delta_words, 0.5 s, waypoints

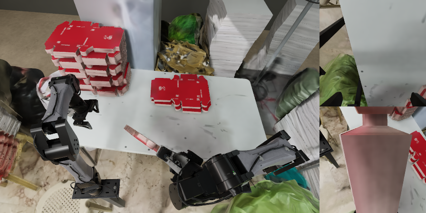R 54 592 187, -44 68 59, 54 -32 78, 20. L -313 745 430, 26 96 -5, 16 1 99, 90. Camera 907, 1 83 56, 100 -1 0

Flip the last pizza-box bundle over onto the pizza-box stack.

R left 22 up 5 away 31 tipnear 15 cw 16 tipleft 21 close 20 L right 0 tipaway 0 open 1
